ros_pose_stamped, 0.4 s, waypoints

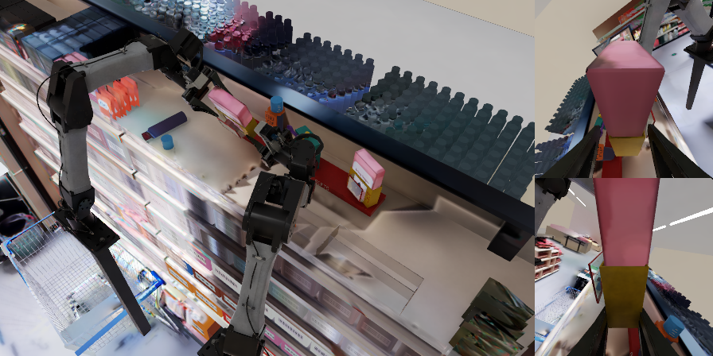R 423 30 254, -1 99 13, 90 -4 44, 36. L 400 120 315, 12 -94 -33, -89 5 -45, 62. Camera -190 -532 1023, 50 42 -75, 64 -77 0
right_pose: {position: {x: 0.4227, y: 0.0301, z: 0.2539}, orientation: {x: -0.346, y: -0.563, z: -0.635, w: 0.400}}
right_gripper: {position: 0.0362}
left_pose: {position: {x: 0.4002, y: 0.1198, z: 0.3146}, orientation: {x: 0.462, y: -0.674, z: 0.513, w: 0.263}}
left_gripper: {position: 0.0617}

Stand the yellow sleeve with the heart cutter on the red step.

right_pose: {position: {x: 0.4226, y: 0.0301, z: 0.2539}, orientation: {x: -0.345, y: -0.564, z: -0.634, w: 0.401}}
right_gripper: {position: 0.0000}
left_pose: {position: {x: 0.4006, y: 0.1219, z: 0.3103}, orientation: {x: 0.469, y: -0.677, z: 0.504, w: 0.260}}
left_gripper: {position: 0.0620}
